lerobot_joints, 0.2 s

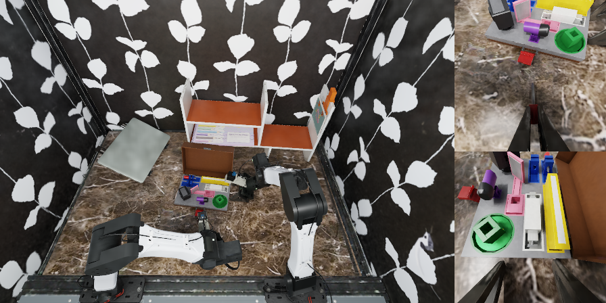R joints 13 117 68 -24 -43 -65, 370 -102 16, 7 72 -70, 100 -10 0, 70. L joints -79 110 66 -48 -42 -90, 172 9 37, 65 15 -74, 19 -98 -3, 12. Camera -131 -64 882, 65 -1 -76, 0 -100 2
{"right_j1.pos": 12.6, "right_j2.pos": 117.0, "right_j3.pos": 68.1, "right_j4.pos": -23.7, "right_j5.pos": -43.3, "right_j6.pos": -65.3, "right_grip.pos": 73, "left_j1.pos": -79.1, "left_j2.pos": 110.3, "left_j3.pos": 66.0, "left_j4.pos": -47.7, "left_j5.pos": -41.9, "left_j6.pos": -89.9, "left_grip.pos": 12}

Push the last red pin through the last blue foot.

{"right_j1.pos": 12.6, "right_j2.pos": 117.0, "right_j3.pos": 68.1, "right_j4.pos": -23.7, "right_j5.pos": -43.3, "right_j6.pos": -65.3, "right_grip.pos": 73, "left_j1.pos": -76.0, "left_j2.pos": 94.9, "left_j3.pos": 52.4, "left_j4.pos": -33.3, "left_j5.pos": -40.5, "left_j6.pos": -67.1, "left_grip.pos": 0}
